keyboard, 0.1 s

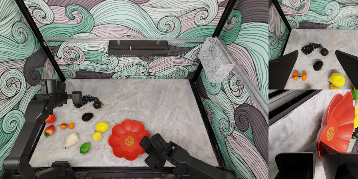R 65 849 255, -55 78 30, -62 -62 47, 3. L -358 606 476, 0 64 77, 100 -1 1, 86. Camera 894, 0 76 65, 100 0 0

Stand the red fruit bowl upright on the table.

R> z27
